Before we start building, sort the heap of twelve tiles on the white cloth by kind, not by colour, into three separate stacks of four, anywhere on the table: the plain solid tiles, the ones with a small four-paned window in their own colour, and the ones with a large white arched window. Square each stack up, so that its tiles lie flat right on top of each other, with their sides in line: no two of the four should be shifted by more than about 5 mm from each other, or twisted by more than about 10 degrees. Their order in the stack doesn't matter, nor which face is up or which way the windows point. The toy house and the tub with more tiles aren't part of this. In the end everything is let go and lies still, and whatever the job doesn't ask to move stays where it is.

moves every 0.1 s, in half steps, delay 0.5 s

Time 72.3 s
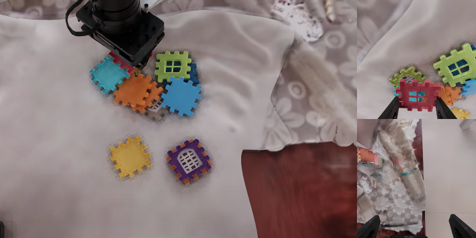C569 R601604359491589545599503514095 L464669335493600495577502436050

L480482470511522489490
L469486455509524493490
L479482464509520493490
L488482477509516491490
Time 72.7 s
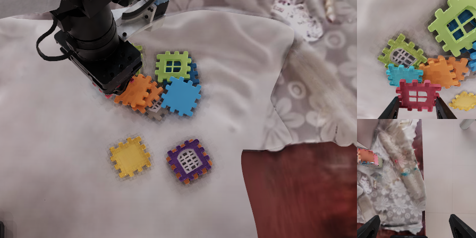C569 R601604359491589545599503514095 L458670328494600496570501428050

L489484483509514491490
L489486483509510493490
L493484487509510493490
L497484492507508493490
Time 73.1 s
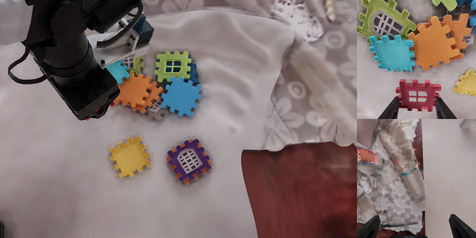C569 R601604359491589545599503514095 L452670319495600497561501421050

L498484494506506494490
L498484494506504494490
L498484494506504494490
L496484494506504494490
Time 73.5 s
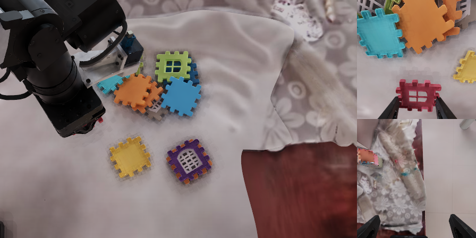C569 R601604359491589545599503514095 L448670314496600498556500417050

L500484498506504494490
L504484502506502494490
L506484504506502494490
L507484507506502494490
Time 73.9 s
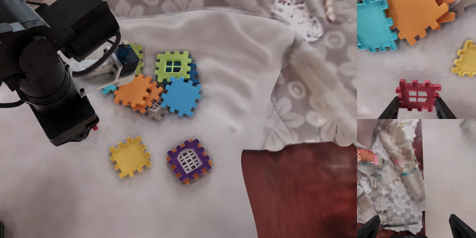C569 R601604359491589545599503514095 L447671312496600498554500416050

L506484506506502494490
L507482507506500494490
L506484506504500494490
L504490504
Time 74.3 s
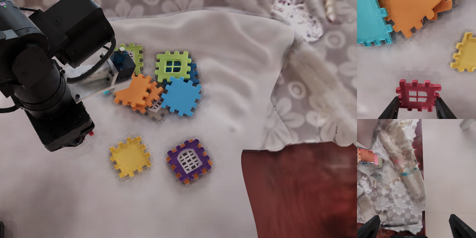C569 R601604359491589545599503514095 L446671311496600498553500415050

L502496502
L502498502
hold
hold
L502498502
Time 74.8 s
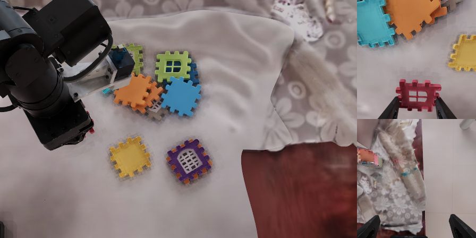C569 R601604359491589545599503514095 L447669311499600500552501415050

hold
hold
L502498502
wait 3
L502506502502500502490
L502516502504500504490
L502526502
L500534500
L494538498500500506490
L491540493497500508490
L491540493497500508490
L491540491497500508490
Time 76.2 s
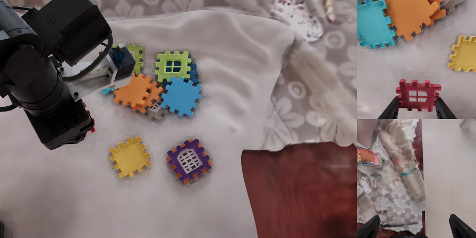C569 R601604359491589545599503514095 L448669312500600502552502414050

L489536491497500508490
L489534491497500508490
L489532491497498508490
L487530491497498508490
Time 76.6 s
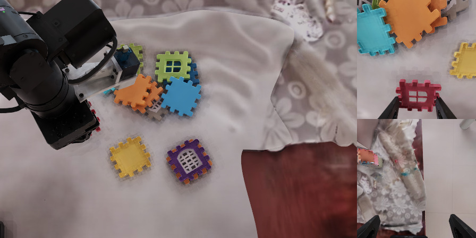C569 R601604359491589545599503514095 L449671313500600503551503414050

L487526489495498508490
L487522489495498508490
L487522489495498508490
L487522489495498508490
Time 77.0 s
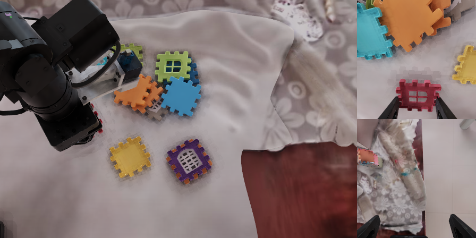C569 R601604359491589545599503514095 L449674313500600504551503414050

L487518489498498506490
L491510493
L496504498
hold
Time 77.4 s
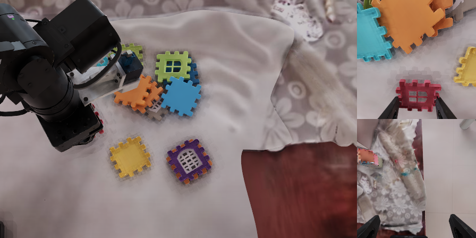C569 R601604359491589545599503514094 L449675313499600503551503414050

hold
hold
L500498500500502500514
L500498500500502500508
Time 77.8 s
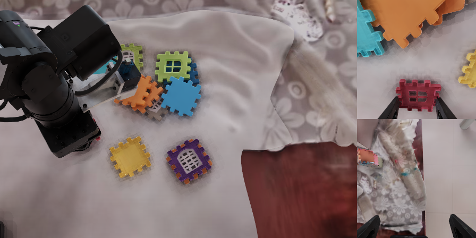C569 R601604359491589545599503514094 L447677312497600502552503414050

hold
hold
L500488498
L500478498
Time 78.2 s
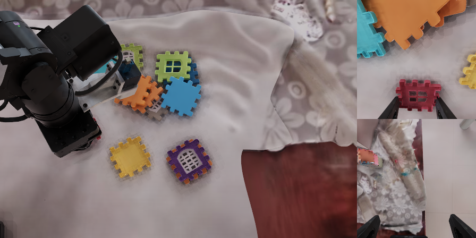C569 R601604359491589545599503514094 L447677312497600502552504415053

L502454500500500500508
L504432502500500498508
L529426510508486495506
L545434512513472493500
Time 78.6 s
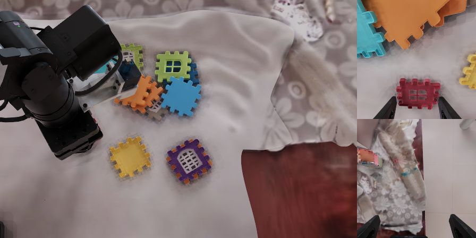C569 R601604359491589545599503514094 L447677312497600502552504415058

L565458511515460493500
L577474514515454493500
L561488515510460495500
L565496519510456495500
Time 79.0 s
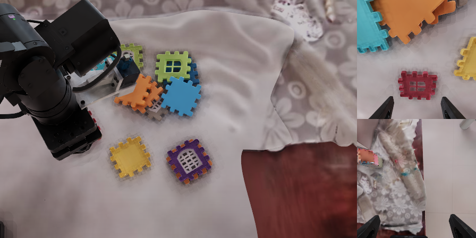C569 R601604359491589545599503514094 L448671312497600503552504415066

L570496524515454493500
L566494523515462493500
L568496524515462493500
L560496525515462493500
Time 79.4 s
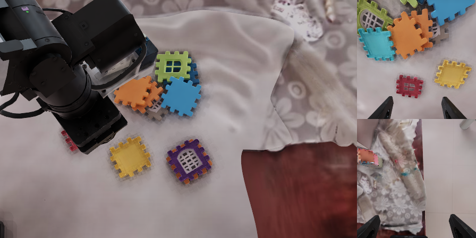C569 R601604359491589545599503514094 L459666312499600509564507424067

L562498525515464493500
L549498520510470495500
L541496519510476495500
L535496519508480495500
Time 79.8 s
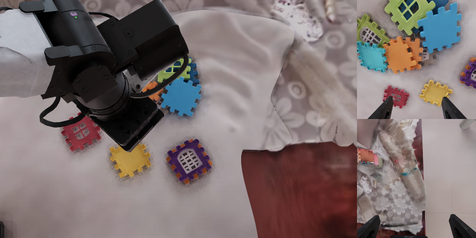C569 R601604359491589545599503514094 L467666313499599513575510435067

L531496517508484497500
L529498514506486498500
L527496514506488498500
L523496514506490498500
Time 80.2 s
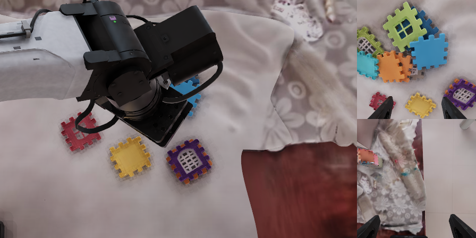C569 R601604359491589545599503514094 L476667315499598518585511448067

L521496512506490498500
L519498512504490500500
L515498511504492500500
L509498511504494502500
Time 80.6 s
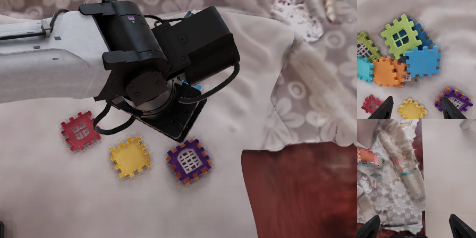C569 R601604359491589545599503514094 L480667316499598520587511453067

L503498508
L503498508
L503498508
L503498508
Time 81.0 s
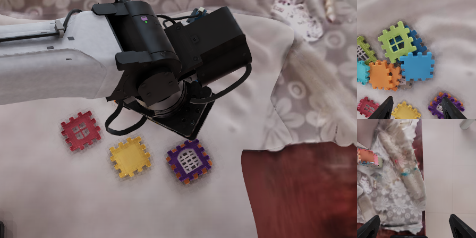C569 R601604359491589545599503514094 L483667317499598522589510456067

L504498506
L502498504
hold
hold
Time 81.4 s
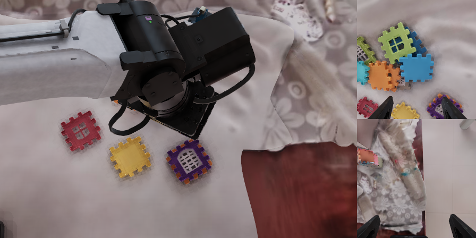C569 R601604359491589545599503514094 L483667317499598522590511457067

hold
hold
L510498523502500498500
L517498541506500498500
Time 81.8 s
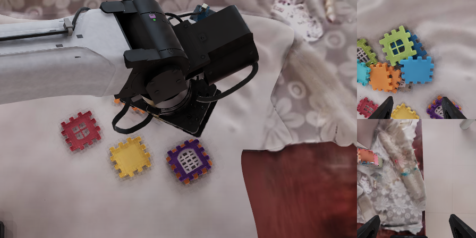C569 R601604359491589545599503514094 L483667318498597523590512458067

L517498541506502498500
L507512539
L501520532504502500500
L506526531506502500500
L506522527506502498500
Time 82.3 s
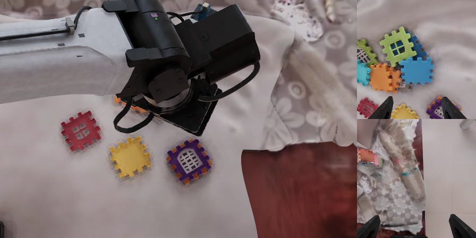C569 R601604359491589545599503514094 L485667319498597524590512458067

L506518523
L504516520
L501518518
L497524516
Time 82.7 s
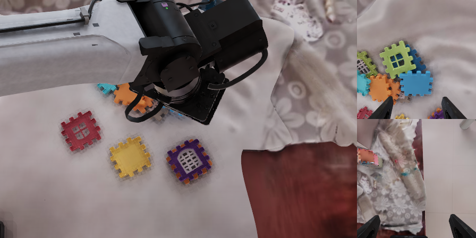C569 R601604359491589545599503514094 L486669323497597525590514459067

L493524513
L491524511
L489520509
L489518507
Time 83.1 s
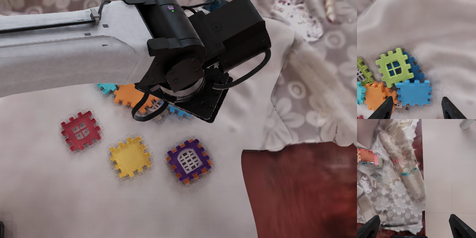C569 R601604359491589545599503514094 L487671325498596527590513459067

L489514507
L488514505
L488514505
L488514505
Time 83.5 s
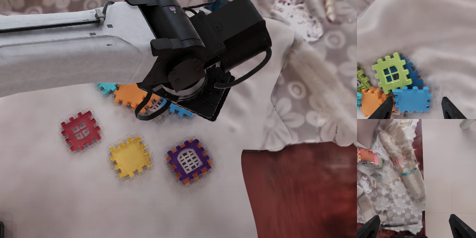C569 R601604359491589545599503514094 L488673326499596528590513459067

L490510505
L494506504
hold
hold
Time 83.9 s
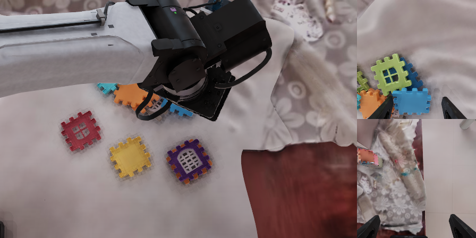C569 R601604359491589545599503514094 L488673326499596528590513459067

hold
hold
L500496500
L500496498
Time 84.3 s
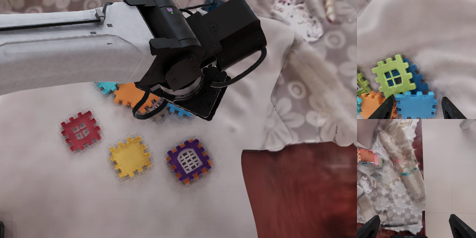C569 R601604359491589545599503514094 L486675327498596528590514458067

L500496498
L500496498
L500496498500500500475
L500496498500500500475
L500496498500500500487
L500496498500500500492
L500496498500500500492
L500496500500500500492
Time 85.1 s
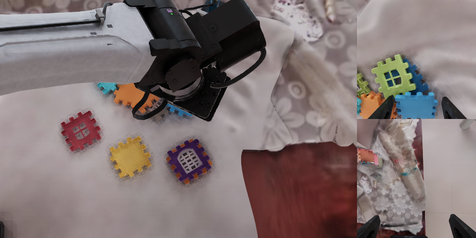C569 R601604359491589545599503514094 L486675327498596528590514458055

L502486496
L502476494
L504454496
L506430500
L501426490496514496490
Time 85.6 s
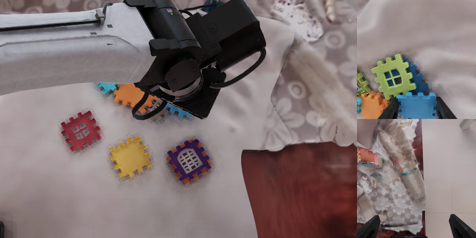C569 R601604359491589545599503514094 L486675327498596527590514458050

L490430475488528497490
L474452454482540501490
L463476437476548502490
L456498426471552506490
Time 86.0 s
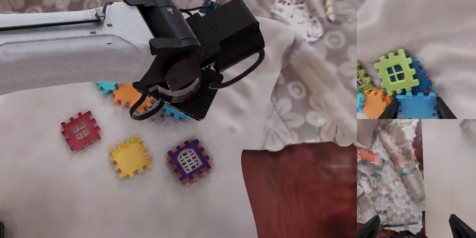C569 R601604359491589545599503514094 L485674326495596526589516458050

L458506424470552504490
L476502446478540500490
L482500450480536496490
L486498455482534497490
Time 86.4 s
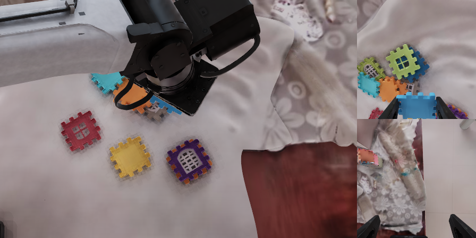C569 R601604359491589545599503514094 L482665322499597523583514445050

L484500455482532497490
L491498463484526495490
L493498467486520495490
L496496470489518493490
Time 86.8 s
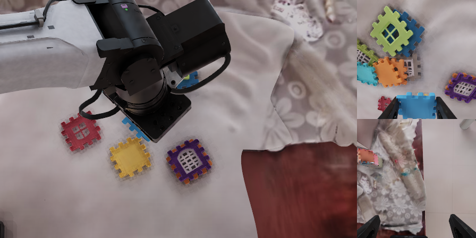C569 R601604359491589545599503514094 L476667315496599512570511430050

L496496472491514493490
L498496474491514493490
L498496474491512493490
L498496472491512493490
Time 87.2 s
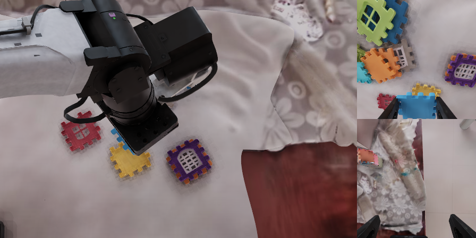C569 R601604359491589545599503514094 L472668310496600506560507420050

L500496474493512493490
L506494478494510494490
L509492483495506492490
L509492487495504492490
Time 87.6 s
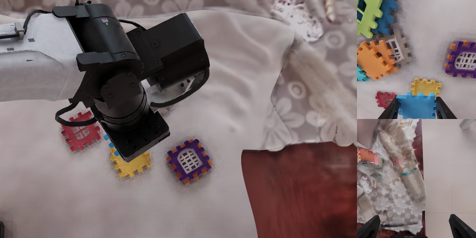C569 R601604359491589545599503514094 L470669308495600504556506417050

L509492487495504492490
L509492489495504492490
L509494491496502494490
L507496493
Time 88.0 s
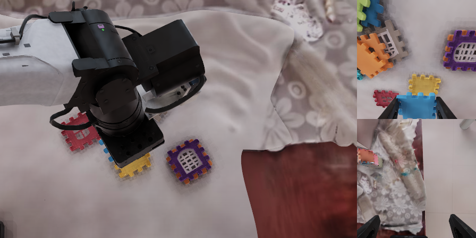C569 R601604359491589545599503514094 L468670306495600502553505415050

L504500496
hold
hold
hold
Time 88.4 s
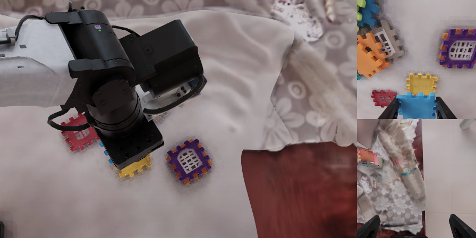C569 R601604359491589545599503514094 L469669305497600501552502415050

hold
L500510500500502500490
L500518498502504502490
L498526496
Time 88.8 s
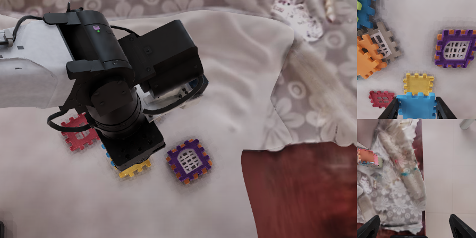C569 R601604359491589545599503514094 L470669304498600500552501414050

L500528498502504502490
L500528500
L500528502
L500530502
L500532502
L500528502
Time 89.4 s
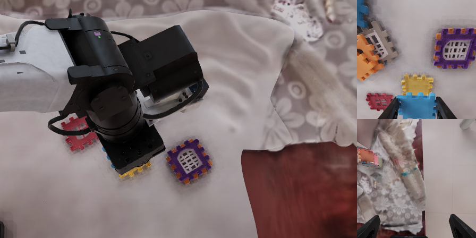C569 R601604359491589545599503514094 L470671303499600500550501414050

L498528502500502506490
L496528500498502506490
L496526500498502506490
L494522500498502506490
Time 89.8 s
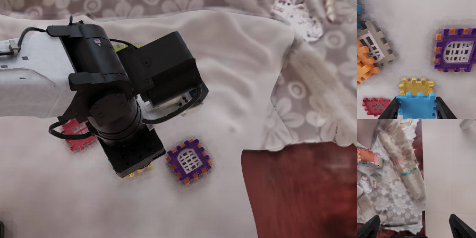C569 R601604359491589545599503514094 L470673303500600501550501413050

L494518500500502506490
L494518502500500506490
L494518502500500506490
L494516500500500506490
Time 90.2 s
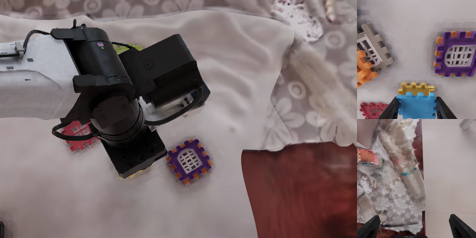C569 R601604359491589545599503514094 L470674303500600501550501413050

L494514500
L496510500
L498504500
hold
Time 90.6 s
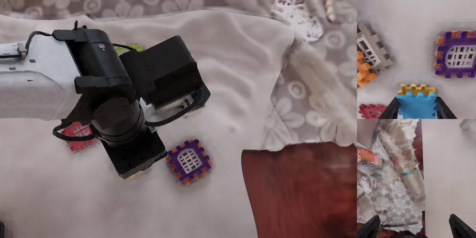C569 R601604359491589545599503514094 L470675303500600501549501413050

hold
hold
L500500502500500500514
L500500502500500500508
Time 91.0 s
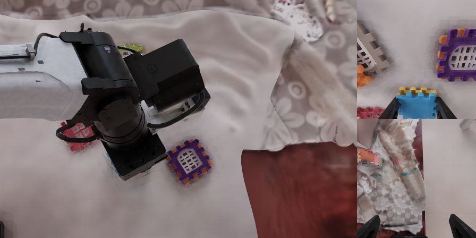C569 R601604359491589545599503514094 L470677303498600500549501413050

hold
hold
L500488502
L500478502
L500456502500500500508
